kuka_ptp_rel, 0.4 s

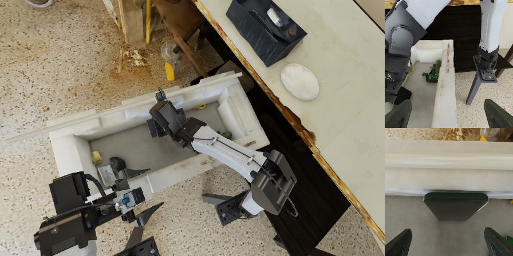R joints 28 108 75 -27 13 23, 422 -49 273, 53 2 -85, 3 -100 -1, 92. L joints 0 72 60 -74 71 87, 200 72 443, 2 -95 -32, -100 -2 -1, 91. Camera 203 69 993, 20 -28 -94, -38 -91 19

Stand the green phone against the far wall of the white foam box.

R: PTP_REL {A1 3.17, A2 -8.62, A3 0.53, A4 -10.08, A5 1.59, A6 2.92}
R: GRIP(92.2)
L: GRIP(92.2)
